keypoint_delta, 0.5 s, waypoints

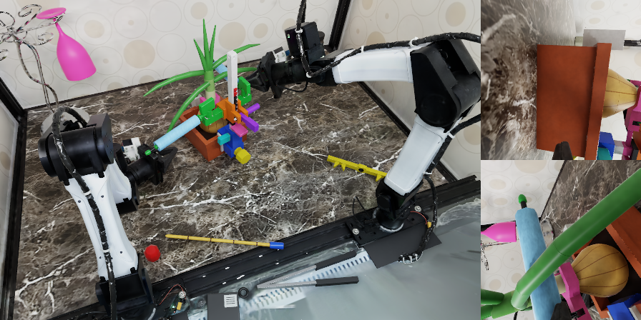R 13 537 695, -85 44 29, 42 90 -14, 0. L -188 684 578, 63 18 76, 11 -98 14, 0. Camera 730, 0 78 62, 100 0 0

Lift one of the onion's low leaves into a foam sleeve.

R493497504498496500498496500 L500500500
